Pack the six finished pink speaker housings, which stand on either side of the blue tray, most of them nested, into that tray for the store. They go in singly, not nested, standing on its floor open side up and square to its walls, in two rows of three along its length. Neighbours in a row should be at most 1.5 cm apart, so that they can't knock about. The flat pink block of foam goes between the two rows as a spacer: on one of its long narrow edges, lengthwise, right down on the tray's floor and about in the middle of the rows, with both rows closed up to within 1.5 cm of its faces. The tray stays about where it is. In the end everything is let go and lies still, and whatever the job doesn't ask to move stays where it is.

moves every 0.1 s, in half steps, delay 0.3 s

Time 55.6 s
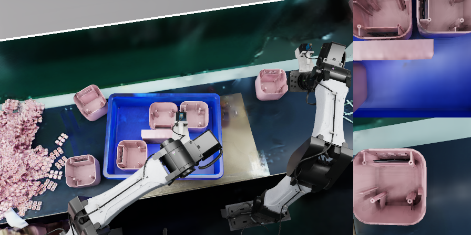C572 R595729359493592539600506504025 L500719300494592538600506501000

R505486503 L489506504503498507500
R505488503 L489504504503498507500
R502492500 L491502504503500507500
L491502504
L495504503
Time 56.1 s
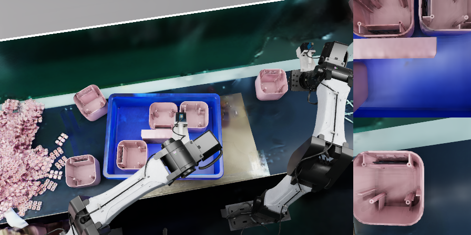C572 R596728360492591540600506505025 L499720300493593537600508501000

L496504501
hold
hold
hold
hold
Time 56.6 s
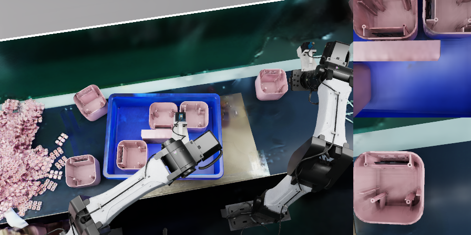C572 R596727359491591540600507506025 L498721300491592538600509502000

L500496510499512494500
L497492522501524488500
L472490530501534486500
L450468539505540481500
L456450537507536477500
L459446535509538478500
L461456534509540480500
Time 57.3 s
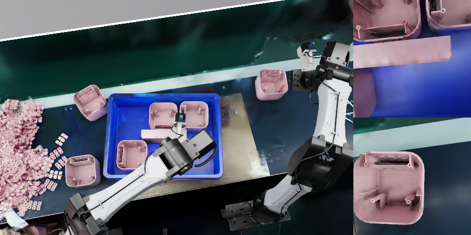C572 R596727360491591540600507506025 L494727302490593535599514491000

L454472530506542483500
L445470534508542483500
L444466538510544482500
L449462535512546482500
L450462536513546480500
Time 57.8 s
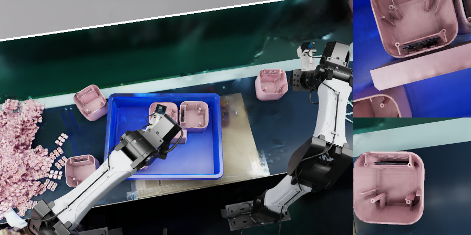C572 R596727360491591540600507506025 L479725308500594535596510474000

L450464536512548482500
L450464536512546482500
L449468535512546484526
L449474533512548484526
L448478531512548484518
